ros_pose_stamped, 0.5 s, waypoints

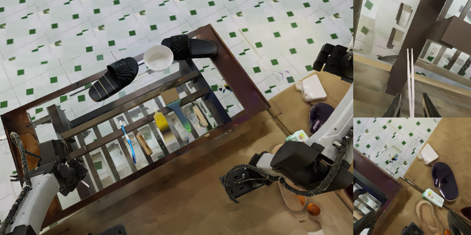R 156 -518 317, 32 -33 -89, -74 -67 -1, 93. L 239 273 14, 13 6 -99, 49 -87 1, 28. Camera 11 -1 860, 32 -14 -94, -40 -92 0
right_pose: {position: {x: 0.1564, y: -0.5182, z: 0.3171}, orientation: {x: 0.887, y: -0.395, z: 0.219, w: 0.091}}
right_gripper: {position: 0.0932}
left_pose: {position: {x: 0.2389, y: 0.2733, z: 0.0139}, orientation: {x: -0.964, y: -0.254, z: -0.071, w: 0.012}}
left_gripper: {position: 0.0281}

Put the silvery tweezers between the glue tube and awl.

right_pose: {position: {x: 0.1566, y: -0.5182, z: 0.3171}, orientation: {x: 0.887, y: -0.395, z: 0.220, w: 0.091}}
left_pose: {position: {x: 0.2381, y: 0.2742, z: 0.0228}, orientation: {x: -0.964, y: -0.255, z: -0.066, w: 0.019}}
left_gripper: {position: 0.0000}
